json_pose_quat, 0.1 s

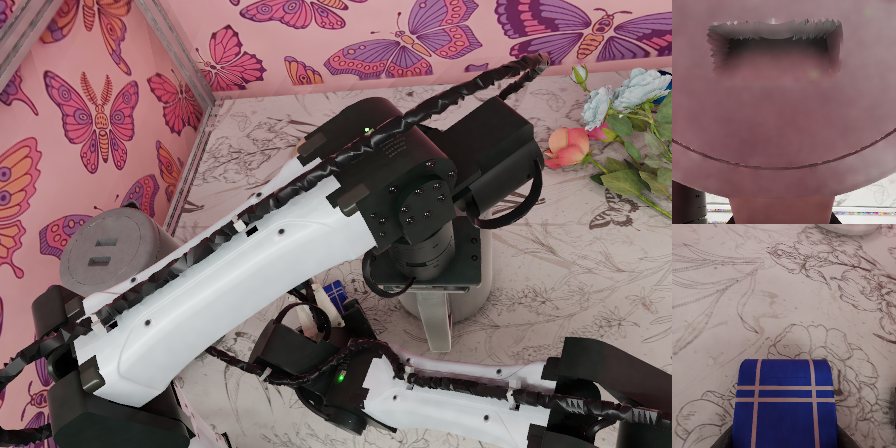R 245 203 47, 71 29 -64, 47 -87 13, 51. L 232 52 215, 19 0 -98, 3 -100 1, 34. Camera -2 4 700, 50 27 -82, 14 -96 -23
{"right": {"position": [0.245, 0.203, 0.047], "rotation": [0.046, -0.869, -0.250, -0.424], "gripper": 0.051}, "left": {"position": [0.232, 0.052, 0.215], "rotation": [0.001, 0.995, 0.015, 0.097], "gripper": 0.034}}

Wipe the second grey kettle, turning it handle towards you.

{"right": {"position": [0.268, 0.216, 0.038], "rotation": [0.072, -0.892, -0.194, -0.401], "gripper": 0.010}, "left": {"rotation": [0.001, 0.995, 0.016, 0.098], "gripper": 0.000}}
